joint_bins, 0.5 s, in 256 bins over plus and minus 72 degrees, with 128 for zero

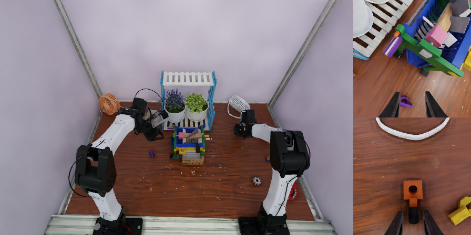R joints 0 116 71 -13 5 9, 480 -315 21, 53 -9 -84, -16 -99 0, 29. L joints -11 101 85 -54 30 40, 371 140 154, 17 -54 -82, -85 -50 16, 34. Camera -115 58 882, 64 0 -77, 0 -100 0

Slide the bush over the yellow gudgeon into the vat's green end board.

128 128 127 130 128 127 0 128 128 128 128 128 128 94
